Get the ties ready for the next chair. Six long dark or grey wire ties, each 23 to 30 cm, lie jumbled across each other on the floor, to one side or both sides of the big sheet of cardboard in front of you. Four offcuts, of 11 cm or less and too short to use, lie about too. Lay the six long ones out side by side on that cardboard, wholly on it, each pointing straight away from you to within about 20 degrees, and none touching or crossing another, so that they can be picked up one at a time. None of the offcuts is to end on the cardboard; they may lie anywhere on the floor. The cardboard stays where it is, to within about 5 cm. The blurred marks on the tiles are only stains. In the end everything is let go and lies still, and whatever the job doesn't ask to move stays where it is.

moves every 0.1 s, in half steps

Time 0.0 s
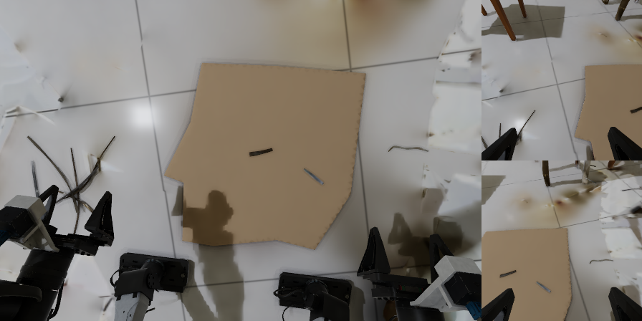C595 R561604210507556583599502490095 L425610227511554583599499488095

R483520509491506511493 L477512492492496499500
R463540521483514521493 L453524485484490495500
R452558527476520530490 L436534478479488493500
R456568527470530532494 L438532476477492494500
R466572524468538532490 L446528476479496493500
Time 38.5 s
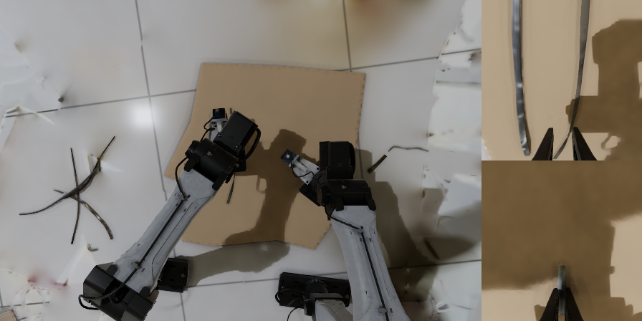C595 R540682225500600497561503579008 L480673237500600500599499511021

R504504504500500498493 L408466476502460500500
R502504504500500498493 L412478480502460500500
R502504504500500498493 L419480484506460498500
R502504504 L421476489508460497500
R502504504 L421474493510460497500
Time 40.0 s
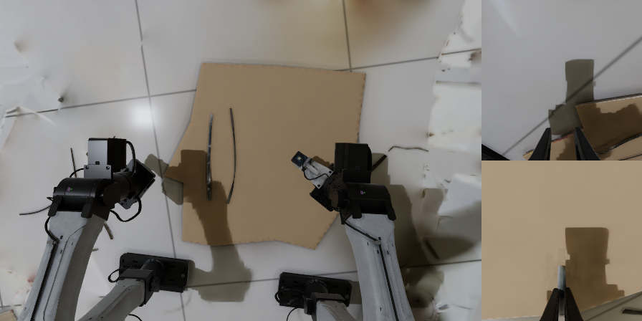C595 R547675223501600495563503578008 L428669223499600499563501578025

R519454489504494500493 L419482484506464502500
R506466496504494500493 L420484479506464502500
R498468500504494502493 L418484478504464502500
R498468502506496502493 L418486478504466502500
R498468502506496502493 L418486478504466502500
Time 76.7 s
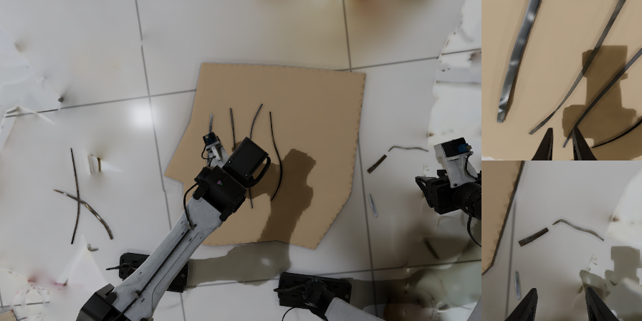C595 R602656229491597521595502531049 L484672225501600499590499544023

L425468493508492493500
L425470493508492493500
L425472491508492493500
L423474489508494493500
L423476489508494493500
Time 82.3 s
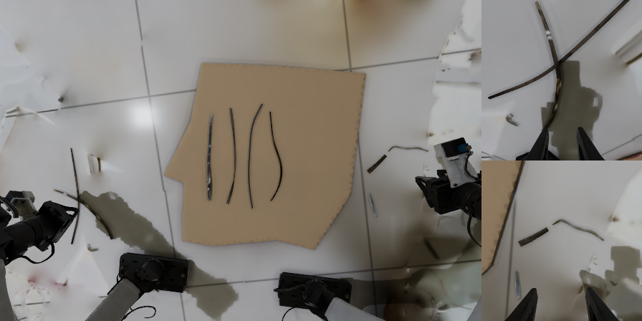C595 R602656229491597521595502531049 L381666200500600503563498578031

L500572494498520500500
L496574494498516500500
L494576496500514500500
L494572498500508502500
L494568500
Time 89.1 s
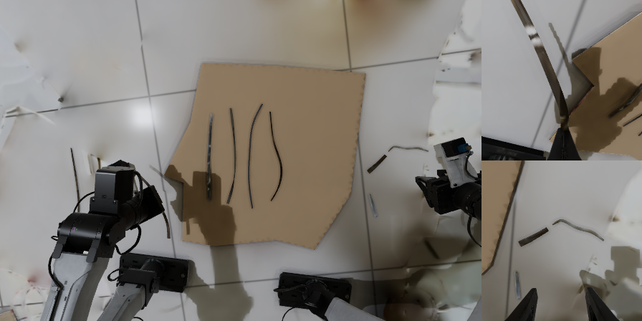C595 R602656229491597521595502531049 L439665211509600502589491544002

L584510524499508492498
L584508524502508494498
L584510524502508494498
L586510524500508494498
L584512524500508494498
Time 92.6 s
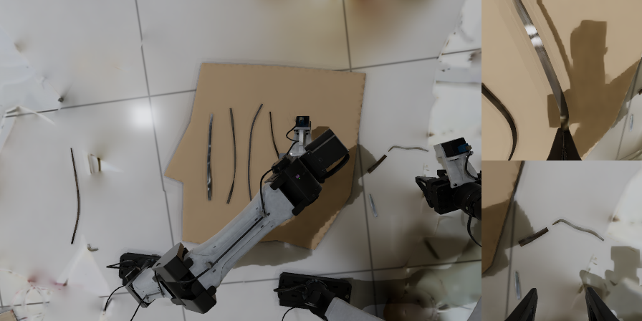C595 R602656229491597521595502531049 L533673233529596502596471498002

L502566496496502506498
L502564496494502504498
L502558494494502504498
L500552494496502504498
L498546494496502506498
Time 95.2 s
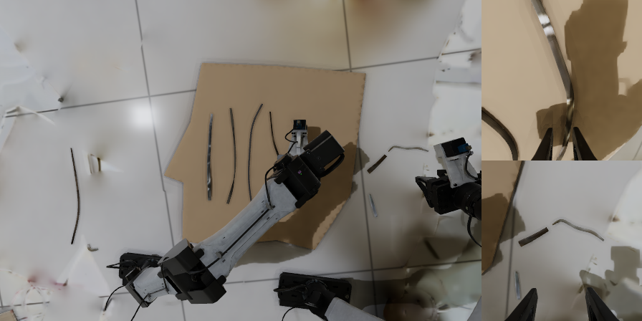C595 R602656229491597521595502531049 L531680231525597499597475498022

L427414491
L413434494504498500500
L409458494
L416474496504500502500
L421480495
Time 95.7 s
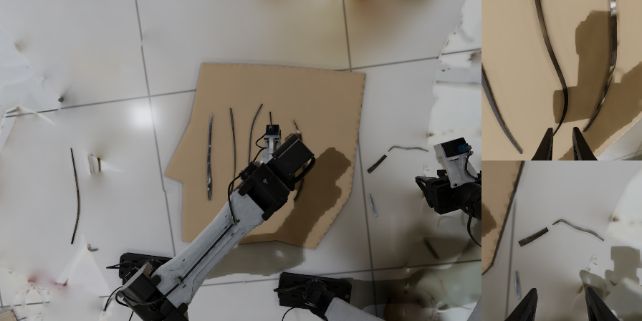C595 R602656229491597521595502531049 L513672227522598497598478499022

L426474497506502498500
L424470499508502497500
L422470501508500497500
L422472499508500497500
L420476498508502499500
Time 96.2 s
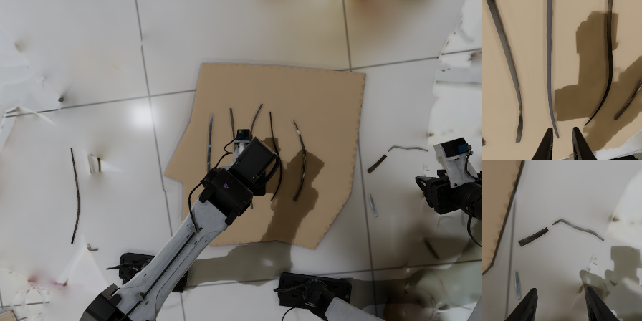C595 R602656229491597521595502531049 L496671224520598497598480500022

L420478498508502499500
L418480498508502501505
L416480498508502501505
L418482496508502501500
L416482496508502501500
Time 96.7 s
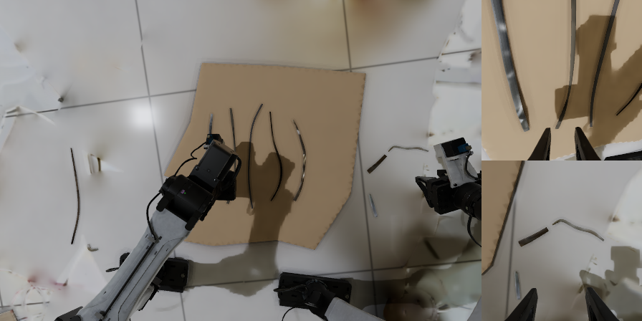C595 R602656229491597521595502531049 L479669222519598497598481500026

L413484494508502503500
L413484494506504504500
L413486492506504506500
L411486490504504506500
L411488484504504506500
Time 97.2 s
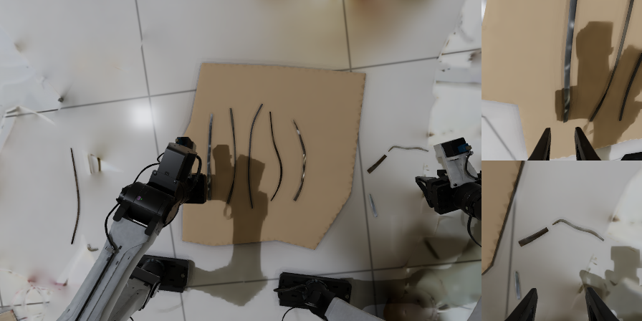C595 R602656229491597521595502531049 L462668221518598500598482501026

L411488484502504506500
L409490482502506506500
L413490482502506506500
L410490480503506508500
L410490480501506508500
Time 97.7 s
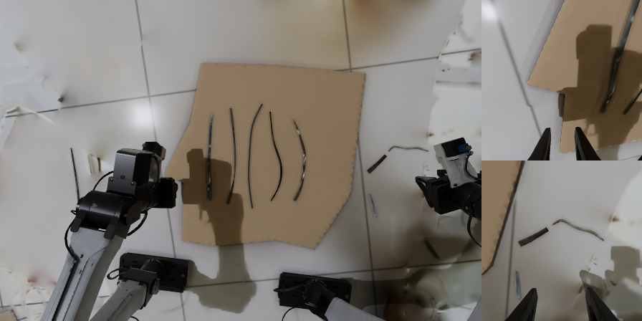C595 R602656229491597521595502531049 L444667219515599501599485502026

L412490480501506508500
L410492478501506508505
L410492476500508506505
L414490476500508506500
L414490478500508506500
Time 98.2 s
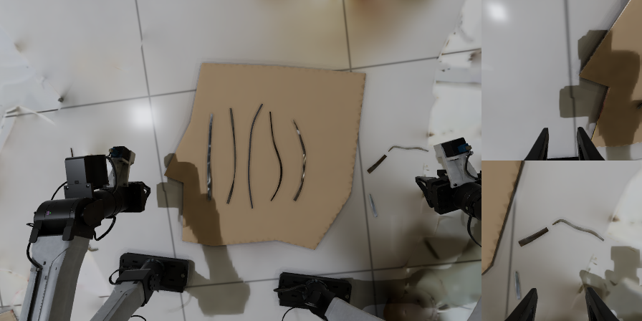C595 R602656229491597521595502531049 L426667216513599502599487503031

L414490476500508506500
L416492476500508506500
L414490478501508508500
L414490480501510508500
L417488484500510506500
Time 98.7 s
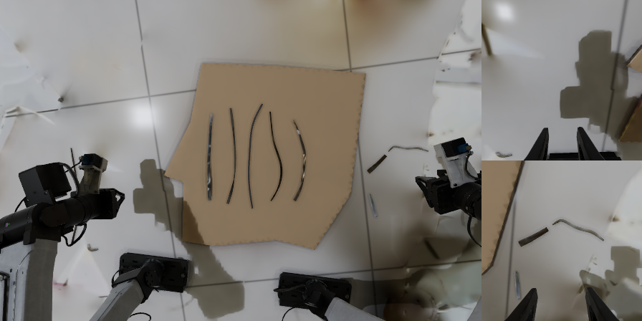C595 R602656229491597521595502531049 L409666212509600502599490503031

L413488488500508506500
L411488490500508506500
L413492490498508506500
L413492488498508506500
L413490488498508506500
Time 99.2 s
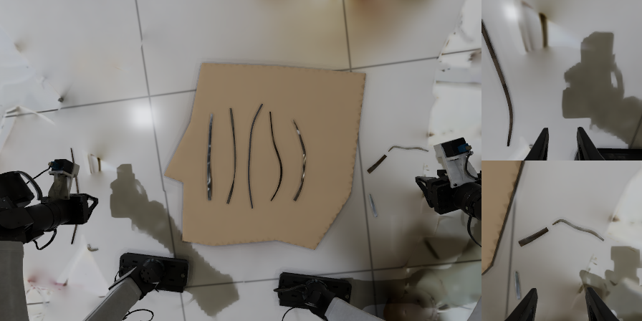C595 R602656229491597521595502531049 L391666209506600502600494503031

L417490490500506506500
L439492492500506504500
L452492495500506504500
L456494497500506502500
L454492497
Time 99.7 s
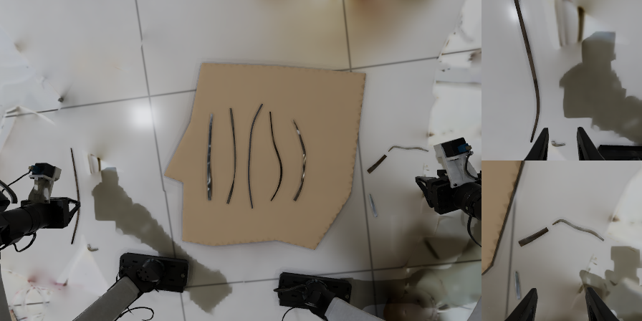C595 R602656229491597521595502531049 L380665207504600502600496501031

L458494497500502504500
L466494498
L472494500
L472494502
L472494500
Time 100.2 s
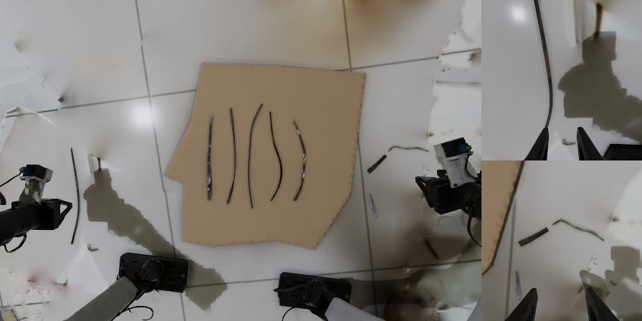C595 R602656229491597521595502531049 L375665207503600502600497500031

L472494500
L474494500
L480494501
L488494501
L492494501
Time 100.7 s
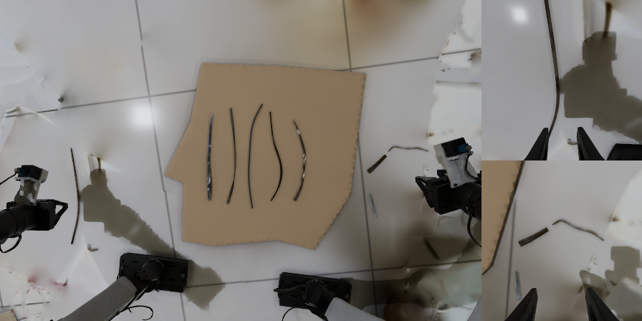C595 R602656229491597521595502531049 L372665206503600502600497499031

L492494501
L492494501
L492494501
L494496500
hold
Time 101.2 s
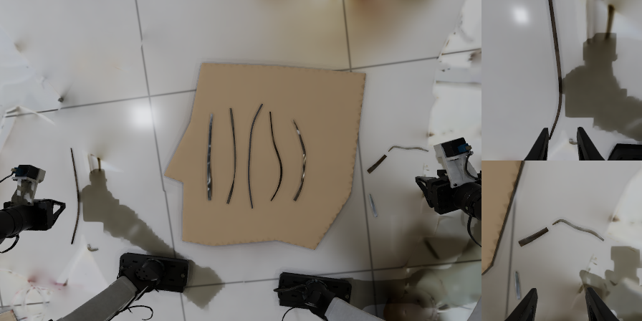C595 R602656229491597521595502531049 L371665207502600503600498500031

hold
hold
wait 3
L498520500
L498540498
L498558498
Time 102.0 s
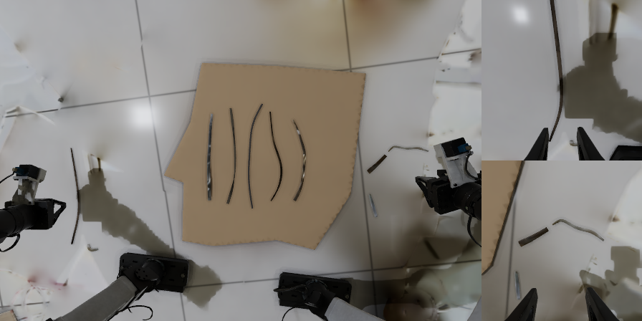C595 R602656229491597521595502531049 L371667206503600502600497500031

L502570496498502500500
L500570498
L496568500
L496562502
L494558504504502504500
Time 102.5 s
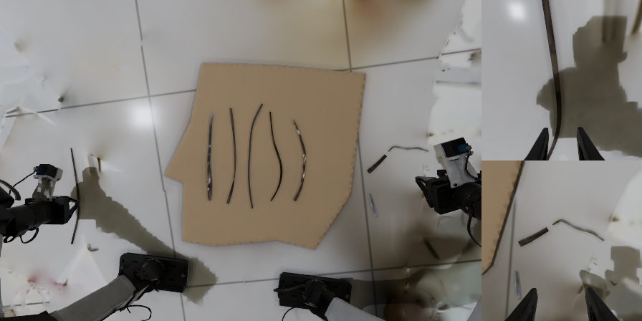C595 R602656229491597521595502531049 L371679205504600500600496500031

L496544504
L496536504
L498526502
L502522500
L504518498
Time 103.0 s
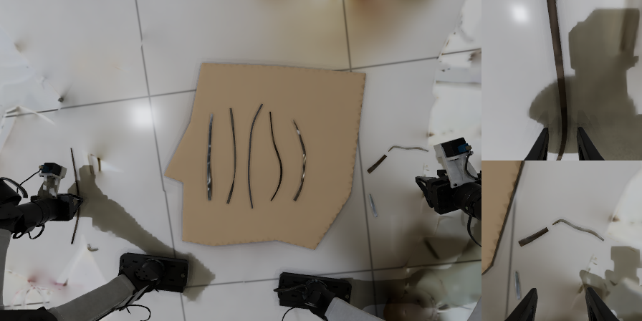C595 R602656229491597521595502531049 L370684206502600502600498500031

L506514498
L508512495
L508512495
L510510495500502498496
L508508495
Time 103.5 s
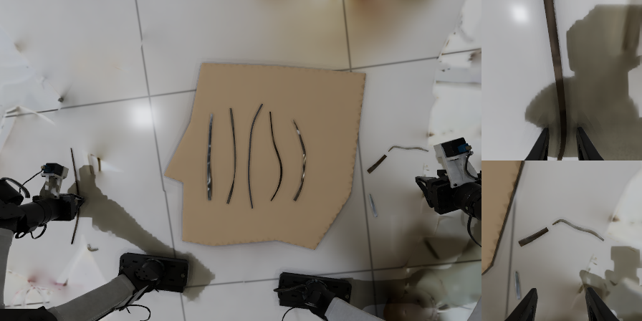C595 R602656229491597521595502531049 L371685206502600502600498499029

L504504498
hold
hold
hold
L502502502500500500472
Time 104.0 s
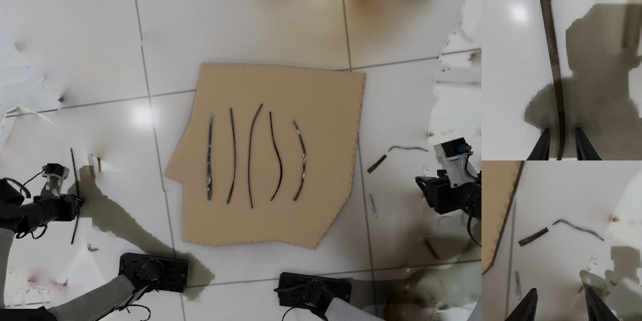C595 R602656229491597521595502531049 L371685206502600502600498499019

L502502500500500500472
L504502500500500500490
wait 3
L504478500
L504456498
L506434500
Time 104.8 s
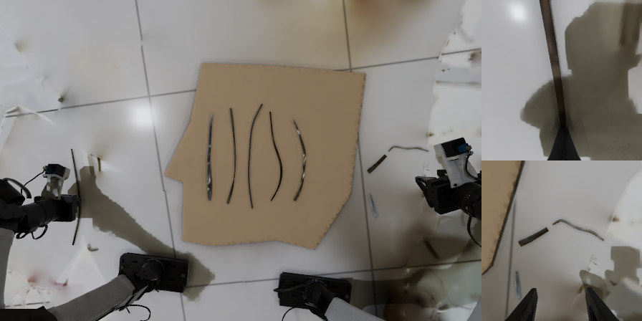C595 R602656229491597521595502531049 L372685205504600500600496499002

L504412504
L509400511504498504499
L521402511
L531426508
L532446506
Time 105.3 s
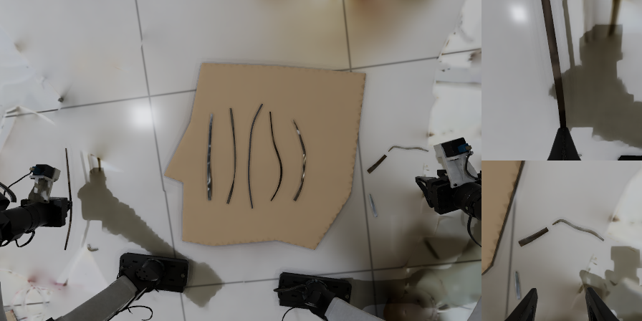C595 R602656229491597521595502531049 L374672206503600501600497498002

L524460504
L519464507
L515462509504496504499
L515462509504498504499
L515464509504498504499
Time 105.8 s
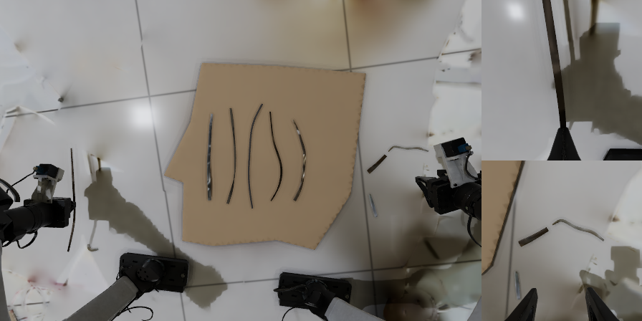C595 R602656229491597521595502531049 L378670206504600500600496498002

L511468507504498504499
L505472508504496504499
L500474506506496504499
L500474506506498506499
L500474506506498506499
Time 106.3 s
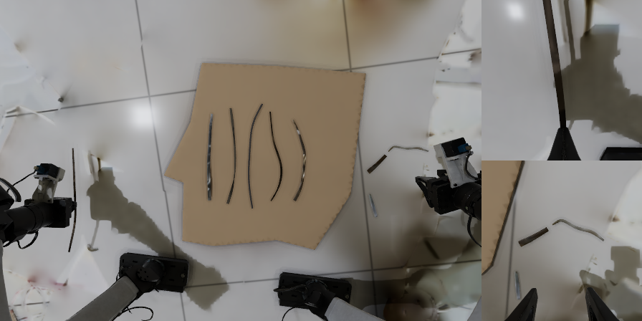C595 R602656229491597521595502531049 L379669206504600500600496498002

L500474506504498504499
L500480504
L500488504
L498492506
L496494506
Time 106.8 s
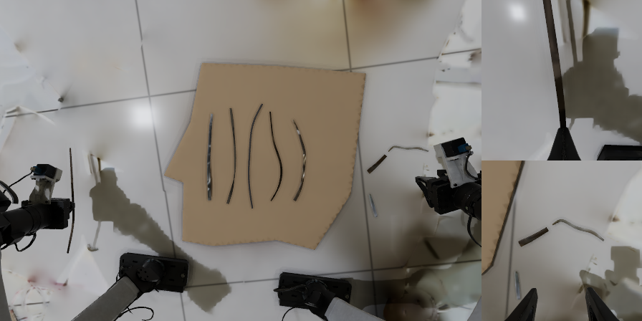C595 R602656229491597521595502531049 L380667206503600501600497499002

L496494504
L498498502
L500500500
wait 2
L530502504502500498499
L559502510502500496499
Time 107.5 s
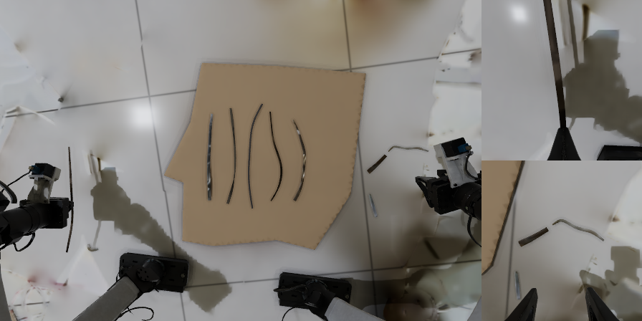C595 R602656229491597521595502531049 L381665208502600502600498499002

L581504510499500492499
L589508510499498490499
L590512504497494488499
L588514502495492488499
L588512502495492488499
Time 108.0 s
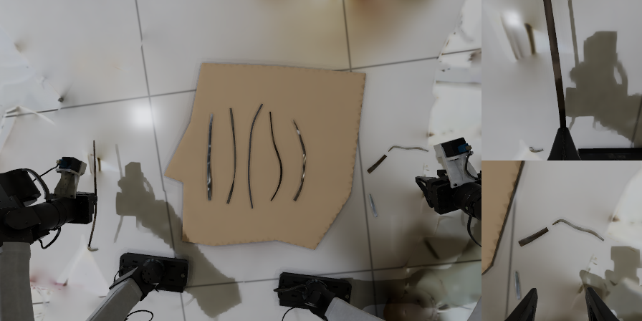C595 R602656229491597521595502531049 L398665212506600503600494496002

L588512504495492488499
L586512502495492488499
L586512500495490488499
L588512502495490488499
L584512500495490490499
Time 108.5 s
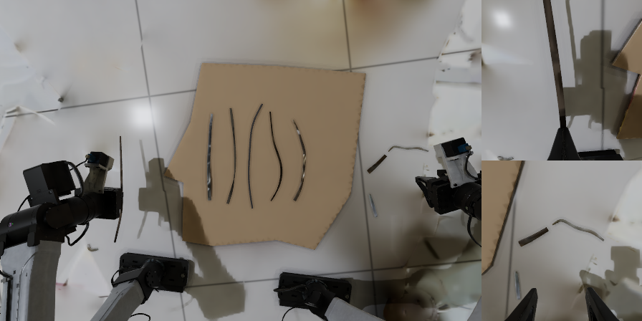C595 R602656229491597521595502531049 L416665214512599503599488495002

L584512502495490490499
L584512504495490490499
L581512506497490490499
L581512508497490490499
L583514510497490490499
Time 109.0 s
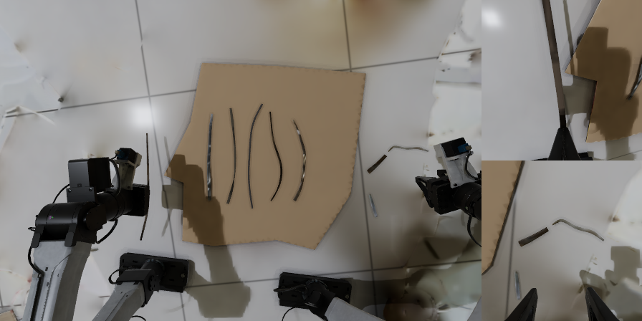C595 R602656229491597521595502531049 L433665216517598502598483496002

L581514510497490492499
L581514512497490492499
L581516516495490490499
L577516519495490492499
L582514524497490492499
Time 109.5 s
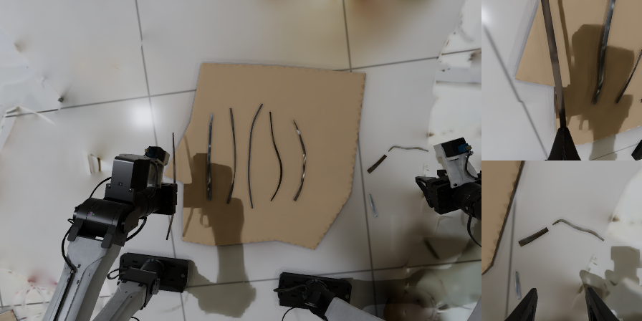C595 R602656229491597521595502531049 L450666216522597501597478497002

L584510528499492492499
L582510528499492492499
L584512528497492492499
L586514526497492492499
L584514524499492492499
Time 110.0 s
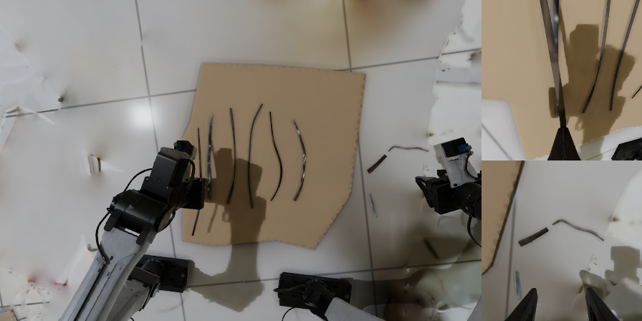C595 R602656229491597521595502531049 L467666219527596501596473497002

L584514526499492492499
L586514526499492492499
L584514528499492492499
L586516526499494492499
L588516528499494492499
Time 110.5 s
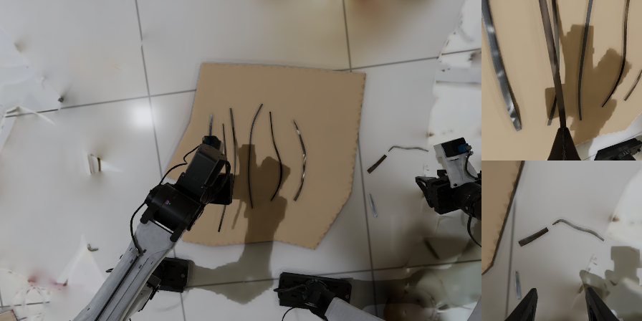C595 R602656229491597521595502531049 L484666222532595501595468499002

L586516528499494492499
L588516526499494492499
L588518526499494492499
L586518524499496492499
L588520526499496492499
